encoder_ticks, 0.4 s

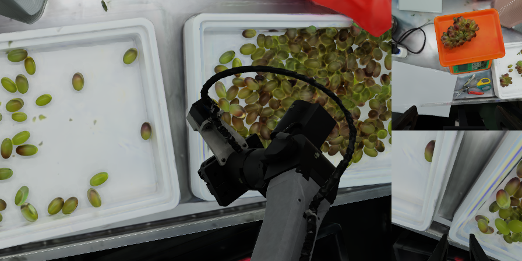R joints -44 125 92 -63 -1 -71, 278 -476 90, -6 7 -100, 46 -88 -10, 28. L joints 13 78 99 -84 7 11, 275 254 385, 47 -1 -88, 0 -100 2, 93. Camera 377 -51 1054, -4 -38 -92, -4 -92 39
1553,3466,3092,1334,2042,1236,28,2199,2930,3174,1088,2125,2173,93

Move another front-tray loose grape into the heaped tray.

1622,3325,2911,1391,2019,1350,29,2199,2930,3174,1088,2125,2173,93
